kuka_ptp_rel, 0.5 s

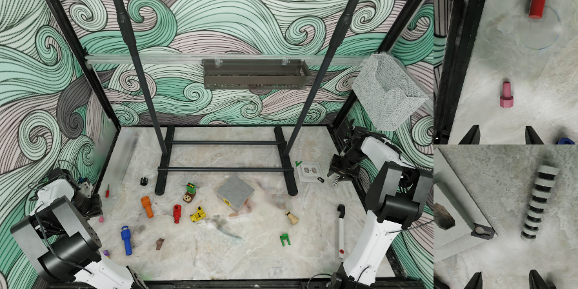R joints -17 124 101 -68 -2 13, 402 -428 70, 2 4 -100, -53 -85 -5, 38. L joints 41 100 66 -52 1 19, 248 513 64, 6 3 -100, 36 -93 -1, 39. Camera -52 74 844, 63 -1 -78, -1 -100 1

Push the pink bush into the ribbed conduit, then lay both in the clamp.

R: PTP_REL {A1 -1.48, A2 2.35, A3 2.78, A4 -0.70, A5 0.32, A6 2.44}
R: GRIP(39.1)
L: GRIP(38.8)
